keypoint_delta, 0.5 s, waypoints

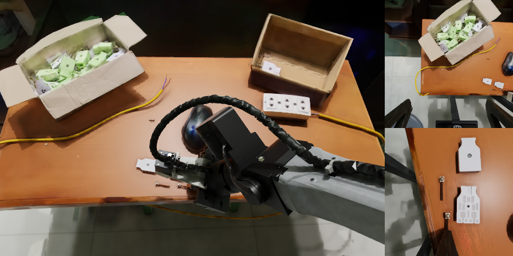R 10 537 144, -48 87 9, 20 1 98, 0. L -279 250 210, -1 89 45, 100 -1 5, 93. Camera 553, 2 89 46, 100 -2 0

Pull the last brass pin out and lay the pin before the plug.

R498500500501500505499500496 L500500500
